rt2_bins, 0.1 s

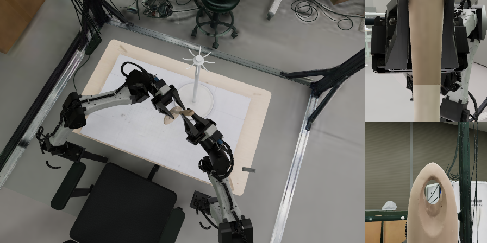R 262 -161 427, 36 75 55, 91 -42 -2, 23. L 284 -118 345, -49 -86 16, -87 50 2, 49. Camera 60 -213 1093, 25 8 -96, 35 -94 1

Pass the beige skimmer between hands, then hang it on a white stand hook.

0 127 124 127 126 131 123 255 130 132 128 128 128 128 121
